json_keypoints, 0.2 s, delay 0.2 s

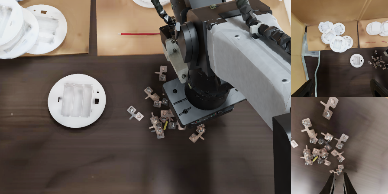R 246 -88 38, 0 0 -100, 41 -91 0, 16. L 279 197 324, 50 2 -87, 0 -100 -3, 93. Camera -1 -1 712, 38 -1 -93, 0 -100 1
{"right": {"points": [246.0, -88.1, 158.3, 238.6, -71.2, 38.4, 253.4, -104.1, 38.3]}, "left": {"points": [219.7, 194.9, 427.9, 279.2, 140.8, 322.5, 279.6, 253.9, 325.3]}}

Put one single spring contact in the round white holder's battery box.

{"right": {"points": [243.8, -88.6, 158.3, 235.5, -71.6, 38.5, 250.2, -104.4, 38.2]}, "left": {"points": [219.6, 194.9, 428.0, 279.1, 140.7, 322.5, 279.5, 253.9, 325.3]}}
